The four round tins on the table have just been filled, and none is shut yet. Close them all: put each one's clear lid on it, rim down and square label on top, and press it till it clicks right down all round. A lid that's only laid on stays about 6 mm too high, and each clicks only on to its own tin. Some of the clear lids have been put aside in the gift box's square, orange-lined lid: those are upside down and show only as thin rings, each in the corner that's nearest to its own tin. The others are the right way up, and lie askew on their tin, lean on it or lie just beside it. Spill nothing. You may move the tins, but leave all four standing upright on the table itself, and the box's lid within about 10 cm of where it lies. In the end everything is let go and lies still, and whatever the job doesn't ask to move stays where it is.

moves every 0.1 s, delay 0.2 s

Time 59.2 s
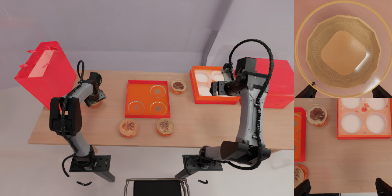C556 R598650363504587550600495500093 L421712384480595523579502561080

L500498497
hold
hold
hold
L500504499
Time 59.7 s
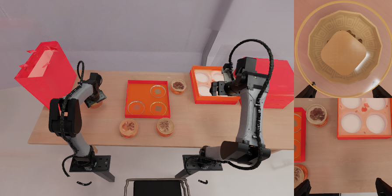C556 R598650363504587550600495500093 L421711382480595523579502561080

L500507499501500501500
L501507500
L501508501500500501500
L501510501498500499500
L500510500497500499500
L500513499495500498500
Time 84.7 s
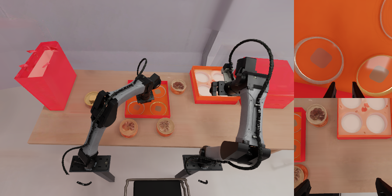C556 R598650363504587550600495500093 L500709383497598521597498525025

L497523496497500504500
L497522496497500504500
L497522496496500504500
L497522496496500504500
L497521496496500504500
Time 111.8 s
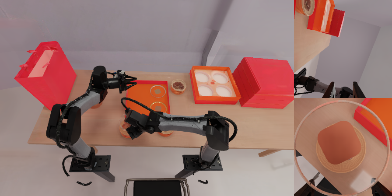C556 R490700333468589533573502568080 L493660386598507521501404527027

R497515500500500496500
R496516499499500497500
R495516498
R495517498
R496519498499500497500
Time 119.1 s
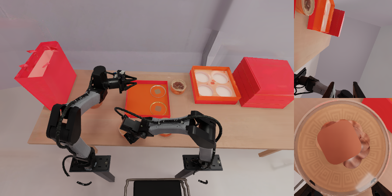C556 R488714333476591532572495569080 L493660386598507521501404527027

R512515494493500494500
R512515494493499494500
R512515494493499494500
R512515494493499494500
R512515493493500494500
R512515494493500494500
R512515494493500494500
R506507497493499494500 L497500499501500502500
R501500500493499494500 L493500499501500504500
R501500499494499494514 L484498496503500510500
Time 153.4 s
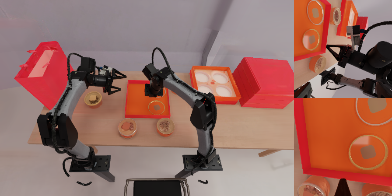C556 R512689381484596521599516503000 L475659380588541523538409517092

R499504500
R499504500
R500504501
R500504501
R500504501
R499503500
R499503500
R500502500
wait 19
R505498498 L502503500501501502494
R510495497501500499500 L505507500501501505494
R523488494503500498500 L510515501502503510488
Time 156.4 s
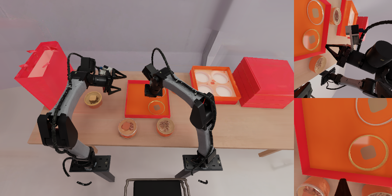C556 R512690381484597521599516503000 L475659380588541523538409517091

R533477493505500498500 L515522501502504515488
R534469495507500499500 L515522502502504514488
R537461496510500500500 L513525503502503516488
R539464493509500498500 L512527504503503517488
R541469491508499497500 L513527504503504518488
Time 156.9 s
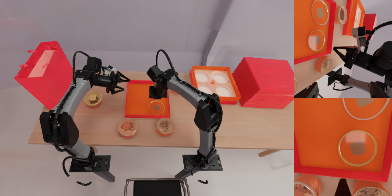C556 R520690378487597520599513502000 L479663380584550521548413513071

R542469492508499496500 L514529504503504519488
R544470490508499496500 L513530504503504520488
R543471489507499496500 L512529504503503519488
R544470488507499495500 L512529504503503520488
R545470488507499495500 L512530504503504520488
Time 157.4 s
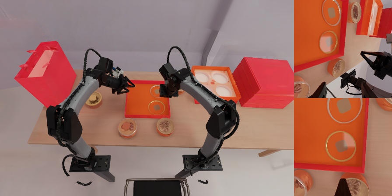C556 R535682376489596527599511501000 L485672381574565518565424507048

R543473487507499495500 L511529504503504520488
R531479489505499496500 L513533504504504522489
R517485492504498497500 L514536504504505525494
R508491495502498497500 L517539504505505527500
R506492497502498498500 L517540505505506528500
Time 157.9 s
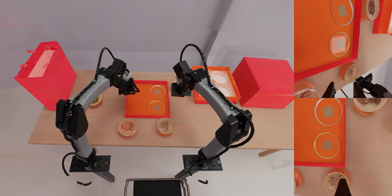C556 R548674373492594532600508501000 L493682382557581516582443499026

R506492497 L514541504505505529500
R505492497 L513540505505505529500
R505492498 L512540504505505530500
R505492498 L511540504505505530500
R505492498 L503530502504503523500
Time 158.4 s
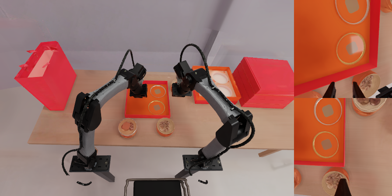C556 R549674373492594532600508502000 L503694383535592516594466489026

R505492498 L498528501503502521500
R505492498 L496525501503502519500
R505492498 L500524503503502518500
R504492498 L498522500502502514500
R503493499 L495521497500502511500
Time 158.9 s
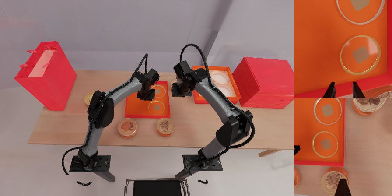C556 R549674373492594532600507503000 L508703385515597519598488484026

R501496500 L492519498500501509500
L492520499500500508500
L492523499499500507500
L493525498499500507500
L494526498499500507500
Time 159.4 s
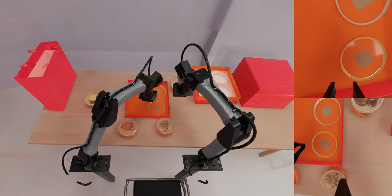C556 R550672372493594534600506503000 L509706385509598520598494482026

L495525498499500507500
L495523498499500506500
L495520497499501506500
L494517497499501506500
L495515497499501506500
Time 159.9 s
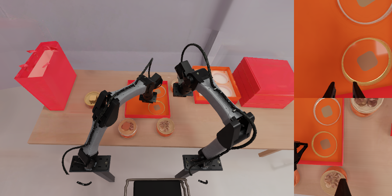C556 R550672372493594534600506503000 L509710385508598520598495482026

L494515497499501506500
L494515497499501506500
L494515497499501506500
L494515496499500506500
L494515496499500506500
L494515496499500506500
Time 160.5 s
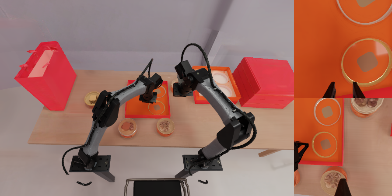C556 R550672373493594534600507503000 L509710385508598520598495482026

L494514496499500506500
L494514496499500506500
L494514496499500506500
L494514496499500506500
L494514496499500506500
L495513496499500506500
L496510497499500504500
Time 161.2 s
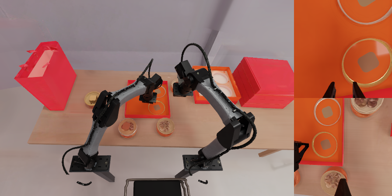C556 R550672373493594534600507503000 L508712385507598520598497482026

L496505498
L497501499
L497500500
L498499500
L498499500
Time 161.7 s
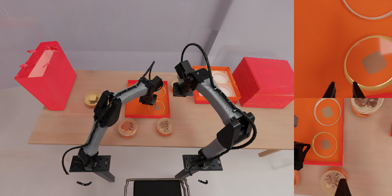C556 R550672373493594534600507503000 L508714384504598519598500481026

L498499500
L498499500
L498499500
L498499500
L500505503
L502511505499501501500
L502511505
L503513506
L505508508
L506504508502501498500
L506504508502501498500
L505505507
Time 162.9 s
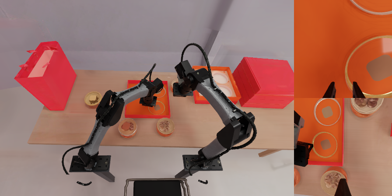C556 R550672373493594534600507503000 L508720384501599517598502481026

L503506506
L502508504
L500510503
L499510502
L499508502
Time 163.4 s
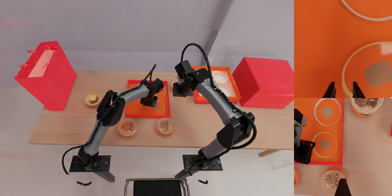C556 R550672373493594534600507503000 L509722386503598519598501481026

L500504503
L500502503
L500502502
L500502502
L500502502
L500502503
L500502503
L500501502
L500500502
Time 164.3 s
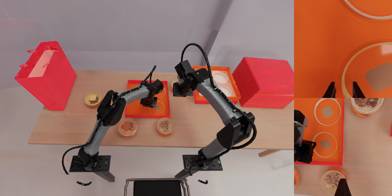C556 R550672373493594534600507503000 L509724386503598519598501481026

L500499502
L500499502
L500499502
L500499502
L500499502
L500499502
L500499502
hold
L501499501500500499494
L501499501500500499494
L501499501500500499488
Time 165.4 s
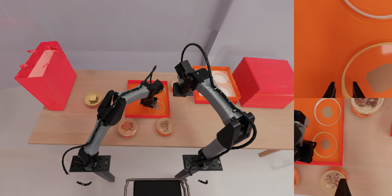C556 R550672373493594534600507503000 L509724386503598519598501480025

L501499501500500499488
L501499501500500499490
L501499500500500499494
L501499500500500499495
hold
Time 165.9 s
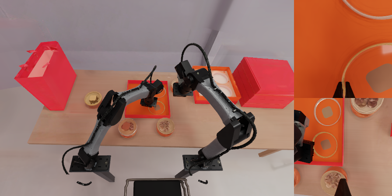C556 R550672373493594534600507503000 L509724386503598519598501480003

hold
hold
hold
L499500499500500500504
hold
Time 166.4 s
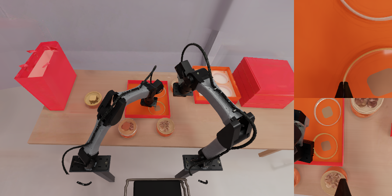C556 R550672373493594534600507503000 L509724386504598519598500480002

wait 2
L499496499
L499492500
L498481501
L497470502
L497458504
L497451506
L495452505500499497500
L494454503499499495500
L493459501498500491500
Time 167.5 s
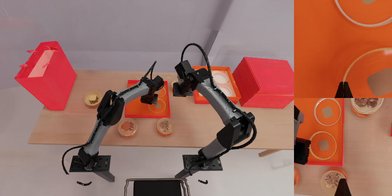C556 R550672373493594534600507503000 L510714388504598520598500480002

L494457502499500487500
L497457503501500481500
L499462503501500478500
R495500501500501508540 L502469505501500474500
R490500503501501516540 L507472508501500471500
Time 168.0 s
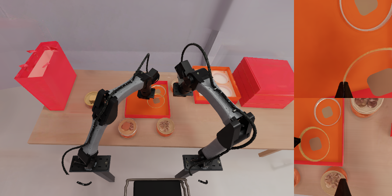C556 R550672373493594534600507503000 L505705389515597517598488482002

R485500504501501523540 L509473510502501469500
R481500501501500527540 L511470511503501468500
R476497500502500530540 L513466512504501467500
R474496501503499531527 L514463512505501466500
R473494501503499532511 L514462512505501465500
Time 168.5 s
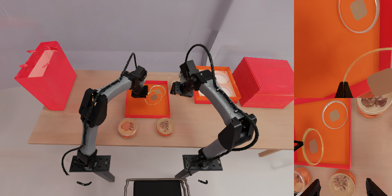C556 R549673375477591535597524500074 L503704390540590515591462486002

R473493503503499532500 L513462511504501465500
R472492503503499532500 L513461512504501465500
R472490503504499533500 L512459512504501465500
R473489503505499533500 L511457511505501465500
R474487504505499533500 L510455511505501465500
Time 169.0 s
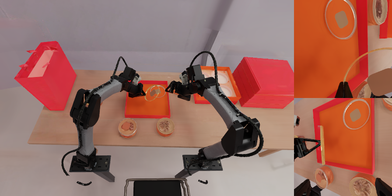C556 R542675376450578536583555496092 L503701393567572517574434489002

R474484505506498533500 L510454511506501465500
R474483505506498533500 L509452511506501465500
R475482504506498533500 L508452510507501465500
R477480503507498533500 L506451511507502465500
R478478504508499533500 L505452511507502465500
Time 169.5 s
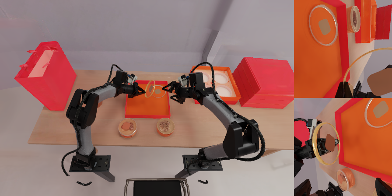C556 R535677377427556539559581493092 L504698396587545520548412493002

R479476504508499533500 L504455510507502466500
R478476504509499532500 L504467507505502470500
R477478504508498531500 L504473504505503474500
R473481501507497526500 L505478502506503481500
R470479497507496521500 L505482500506503487500
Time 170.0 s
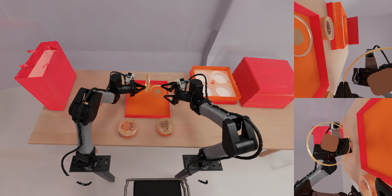C556 R529677380414527544526596493092 L505690400596512524515401492002

R474479495508497515500 L505485498506502492500
R480483495507499510500 L504488497505502495500
R484491495504500505500 L503491497504502497500
R485497495502500503500 L502494498503502498500
R486501495 L502495498503501498500
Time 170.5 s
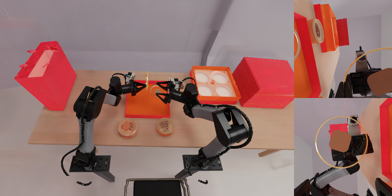C556 R520673381410507543506600497092 L506687401597500524503401488002

R487502497 L502495498503501498500
R488501497 L502495498503502498500
R487500497 L502496498502502498500
R488498498 L502496498
R491497498 L502496498
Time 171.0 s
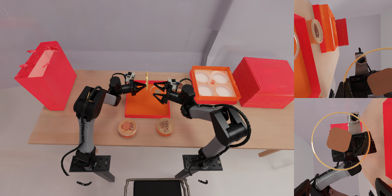C556 R516673380410506544505600497092 L506687401597499524502401488002

R493496499503499501500 L502496498502501498500
R495495498503498501500 L502496498502501498500
R494495497503498501500 L502497498
R494496497503498501500 L502498498
R495497496502498501500 L502499499
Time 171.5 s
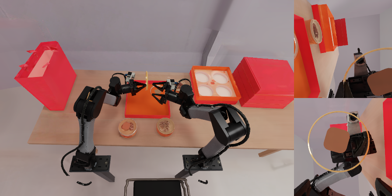C556 R515674381410506544505600497092 L506686401597498524502401487002

R495496496502498501500 L502499499
R495497496502498501500 L502499499
R495497496502498501500 L502499499
R495497496502498501500 L502498498
R495497496502498501500 L502499499
R495497496502498501500 L502498498
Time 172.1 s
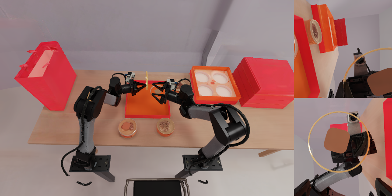C556 R515673381410506544505600497092 L506686401597498524501401487002

R495497497 L502498498
R496498497 L502498498
R498499499 L502499498
L502498499
L502499499
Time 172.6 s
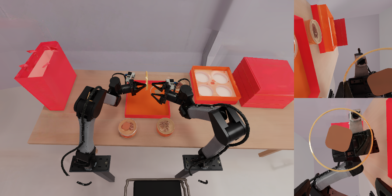C556 R514673380410505543504600498092 L506686401597498524501401487002

L502499499
L502499499
L502499499
L502499499
L502499499
L502499499
L502499499
L501499499
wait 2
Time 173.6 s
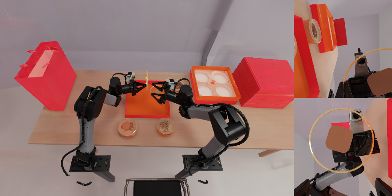C556 R513673380410504543504600498092 L507686401597497523501401486002

hold
R494500501
R488499502500499500500
R483499503
R484499504499499500500
R490501504
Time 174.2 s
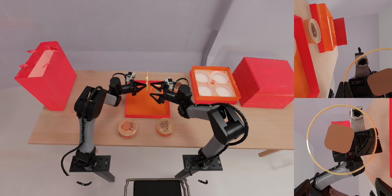C556 R511672380409504541504600499092 L507686401597497523501401486002

R493502505
R494504506
R494504506
R496505507498501499500
R498505509
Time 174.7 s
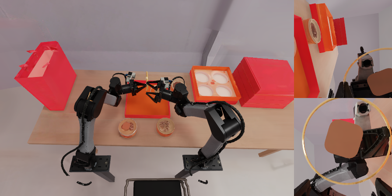C556 R506671381408503540503600500092 L507686401597497523501401486002

R500505508497501498500
R501505508497501498500
R502505509497501498500
R502506508
R503506506
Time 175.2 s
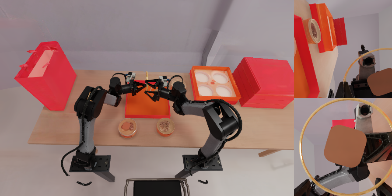C556 R504671383408503540503600500092 L507686401597497523501401486002

R503505505
R504505504
R504505504
R504505504
R503505504
R503505504
R503505503
R503505503
R503505503
R502505503
R502505503
R502505503
R502504503
R503502503
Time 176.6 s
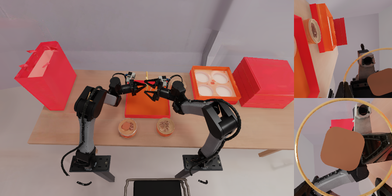C556 R503672384408504539504600498092 L507686401597497523500401486002

R502501502
R502501502 L500499502
R502500502 L500499502
R502500502
R502500501
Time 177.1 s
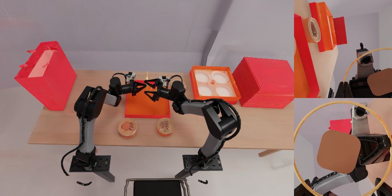C556 R504672384408505539505600497092 L507686401597497522500401486002

R502500501
R502500501
R502500501
R502500501
R502500501
R502500501
R502500501
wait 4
R501500500501500500500
R503500500502500500500
R504500500
R504500500503500500500
R503500499
